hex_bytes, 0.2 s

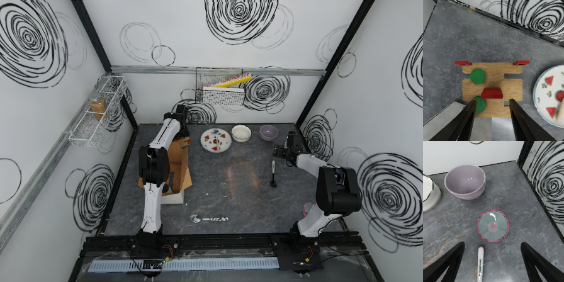R 424 784 587, 18 71 68, 97 -1 -24, 90. L -175 758 663, -19 90 39, 91 2 41, 56. Camera 884, 2 77 64, 100 -2 0

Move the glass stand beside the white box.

8008008008008008000007EA80A87A7F27FF7FF707
